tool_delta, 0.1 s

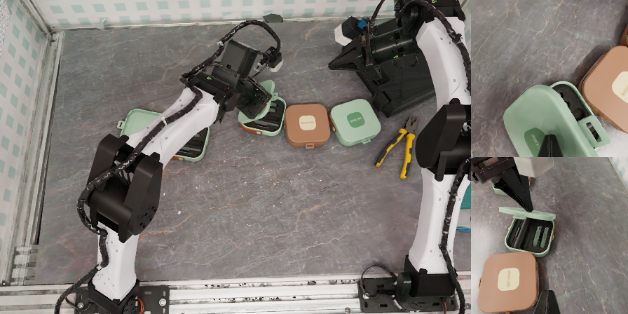R 207 716 504, -82 57 3, 3 -1 100, 0. L 42 783 469, 44 79 43, 69 1 -72, 0. Camera 880, -2 93 37, 100 2 0

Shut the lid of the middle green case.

R500500500500500500500 L497502502500499499500
